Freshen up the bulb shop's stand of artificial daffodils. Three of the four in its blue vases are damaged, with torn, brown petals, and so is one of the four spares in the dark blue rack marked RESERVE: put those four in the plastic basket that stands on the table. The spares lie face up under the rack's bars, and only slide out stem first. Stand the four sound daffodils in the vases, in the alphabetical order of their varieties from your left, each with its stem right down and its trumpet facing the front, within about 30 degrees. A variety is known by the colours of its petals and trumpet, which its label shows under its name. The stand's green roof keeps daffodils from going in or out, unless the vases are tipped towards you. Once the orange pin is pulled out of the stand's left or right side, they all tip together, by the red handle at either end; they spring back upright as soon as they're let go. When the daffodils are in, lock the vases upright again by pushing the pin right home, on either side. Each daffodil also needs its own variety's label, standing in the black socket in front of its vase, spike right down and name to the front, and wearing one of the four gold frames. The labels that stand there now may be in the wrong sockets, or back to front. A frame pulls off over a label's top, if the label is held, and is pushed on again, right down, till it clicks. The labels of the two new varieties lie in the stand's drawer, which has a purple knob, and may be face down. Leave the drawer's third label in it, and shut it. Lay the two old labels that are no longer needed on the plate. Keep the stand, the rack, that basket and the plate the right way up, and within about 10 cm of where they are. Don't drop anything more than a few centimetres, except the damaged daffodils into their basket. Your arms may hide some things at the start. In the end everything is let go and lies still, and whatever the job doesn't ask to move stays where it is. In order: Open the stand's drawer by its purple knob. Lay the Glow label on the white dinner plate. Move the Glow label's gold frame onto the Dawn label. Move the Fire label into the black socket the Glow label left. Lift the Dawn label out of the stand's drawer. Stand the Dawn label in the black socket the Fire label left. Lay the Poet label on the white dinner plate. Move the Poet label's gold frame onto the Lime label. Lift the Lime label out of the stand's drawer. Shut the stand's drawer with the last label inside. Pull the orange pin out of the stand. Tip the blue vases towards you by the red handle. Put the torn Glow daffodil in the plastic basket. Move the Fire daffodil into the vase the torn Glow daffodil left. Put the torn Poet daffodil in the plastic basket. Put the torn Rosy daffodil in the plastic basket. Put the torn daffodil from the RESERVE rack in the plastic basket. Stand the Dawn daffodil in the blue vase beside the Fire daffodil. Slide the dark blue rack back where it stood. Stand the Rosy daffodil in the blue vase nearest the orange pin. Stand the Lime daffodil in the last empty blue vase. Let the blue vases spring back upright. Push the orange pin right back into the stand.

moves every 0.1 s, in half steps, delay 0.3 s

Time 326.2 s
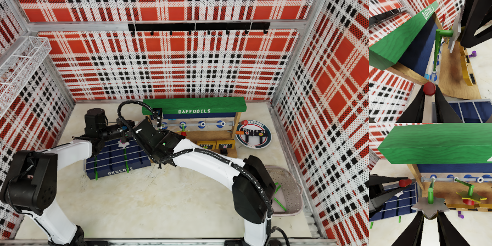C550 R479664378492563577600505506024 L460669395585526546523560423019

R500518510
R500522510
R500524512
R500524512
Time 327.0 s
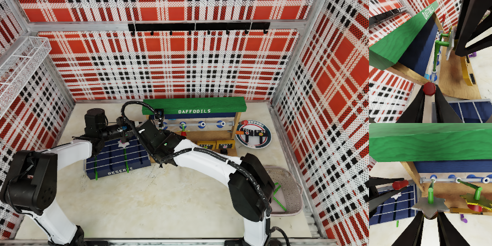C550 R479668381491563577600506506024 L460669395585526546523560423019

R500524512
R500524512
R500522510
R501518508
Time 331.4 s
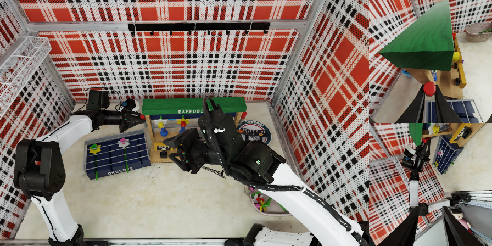C550 R491623334421549537529582451044 L460667401586542530523521405019

R502490486495496505500 L495500507
R502490489 L497500507
R503490493 L495500507
R503490495 L495500507
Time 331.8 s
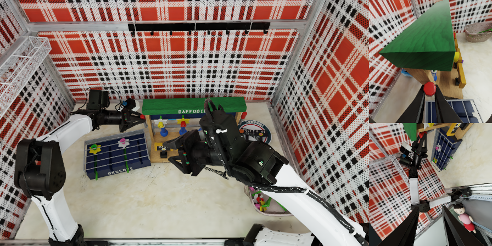C550 R490624333420550533528580447044 L460667401586542530523521405019

R504490497 L495500507
R504492499 L497500507
R502494500 L497500505
L497500505
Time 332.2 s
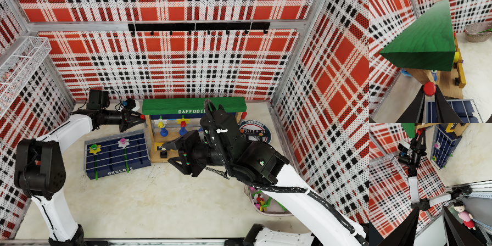C550 R490623332419550532528580447044 L460667401586542529523521405019

L497500507
L497500505
L497500505
L497500505
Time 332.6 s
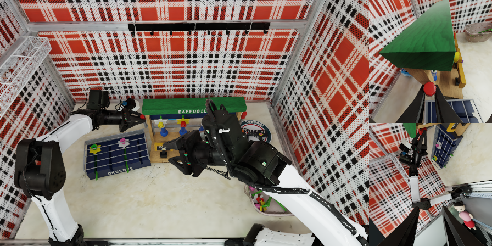C550 R491622332419549532527580447044 L460667401586542530523521405019

L497500505
L497500505
L497500505
L499500504
hold
L499500504
L497500505498498500516
L497500505498498500516
L499500504500498500514
L508492497512510498500
L509490492518514497500
L509490492518516497500
L481478485518508497500
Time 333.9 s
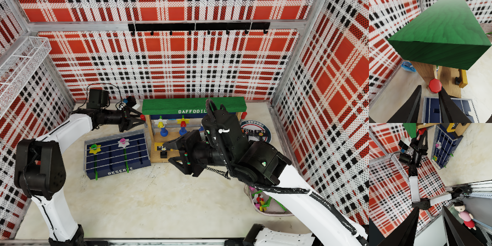C550 R491622332419549532527580447044 L458668402582546533530513406034

L453470476516500499500
L419502478501488520540
L396520486493482540540
L393548480480482560530
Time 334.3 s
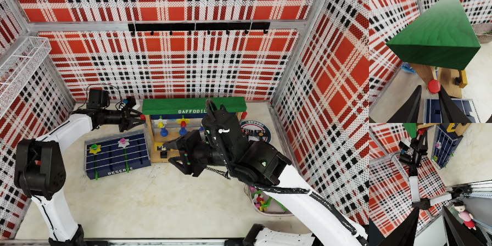C550 R491622332419549532527580447044 L455669401582546533530514406043

L394570472468484575510
L404584452459492582505
L409596435452496587500
L420590416449504590500
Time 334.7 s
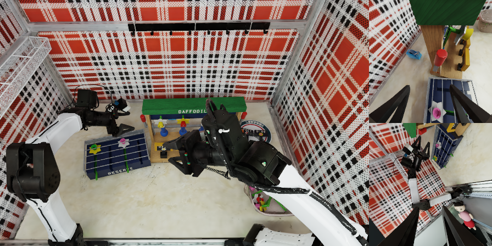C550 R491622332419549532528580447044 L442672401568563538536516408082

L429572405447510592500
L444544400449518590500
L445526396449522590500
L451514415459518566500
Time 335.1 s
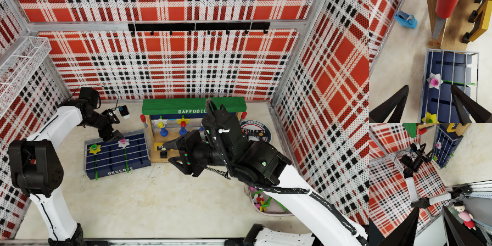C550 R491622332419549532528580447044 L431683394536590523534510406082

L459508438471512544500
L464504458480508526500
L475500472489506516500
L482500479492506512500
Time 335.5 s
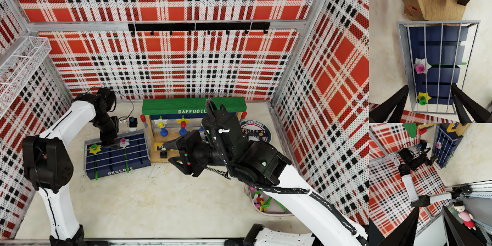C550 R491622332419549532528580447044 L428686385507600504524503403082

L487500482491506508500
L491500485493506505500
L494498491494504503500
L499500496
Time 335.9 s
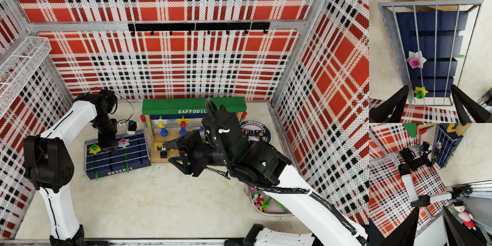C550 R491622332419549532528580447044 L425686383501600501523501403082

hold
hold
hold
hold
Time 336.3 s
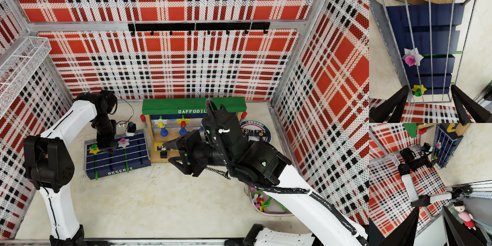C550 R491622332419549532528580447044 L424685381499600498521499402082

hold
L495516497502496500500
L493532493502492500500
L493532493502492500500
L493528497504492499500
L495518505510492498500
L495516505508492499500
L495512505508492499500
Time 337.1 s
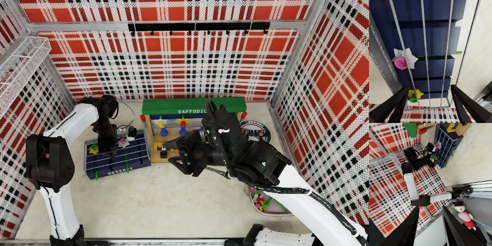C550 R490622332419549532528580447044 L424691380499600495522496403082

L495506509510494498500
L495508505508494499500
L496510503506494499500
L496510503506494499500
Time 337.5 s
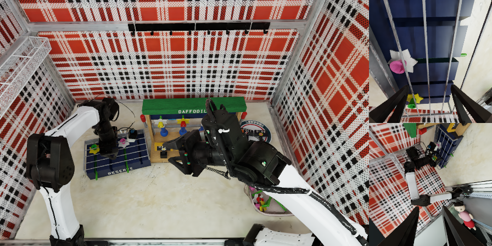C550 R490622332419549532528580447044 L424695380499600496523496403082

L496512503506494499500
L496508501506494499500
L496504501506496499500
L496500503506496499500
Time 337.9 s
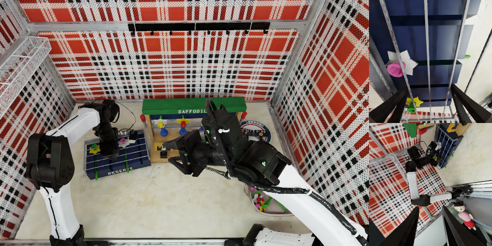C550 R490622332419549532528580447044 L424697380499600497523497403082

L496496503504496499500
L496496501504496499500
L496494501504496499500
L496496501504496499500
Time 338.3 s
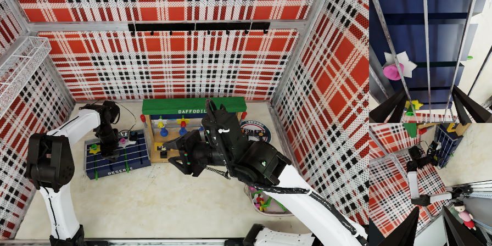C550 R490622332419549532528580447044 L424698380499600497523497403082

L496492501
L498490500
L500490502
L500492500
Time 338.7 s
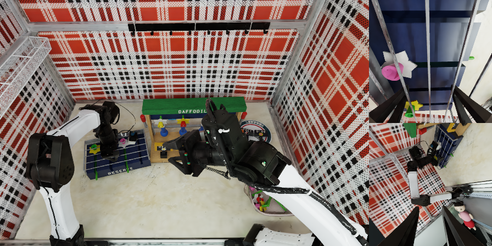C550 R490622332419549532528580447044 L423699380499600497525497403082

hold
hold
hold
L500502500500500500473
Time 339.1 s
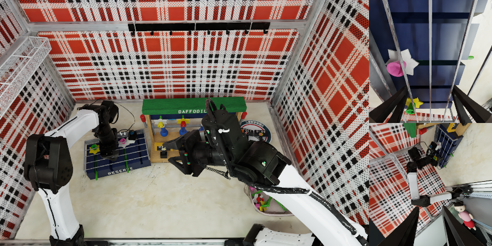C550 R490622332419549532528580447044 L423697380500600499525499403082

L500502500500500500473
L500502500500500500485
L500502500500500500487
L500502500500500500487
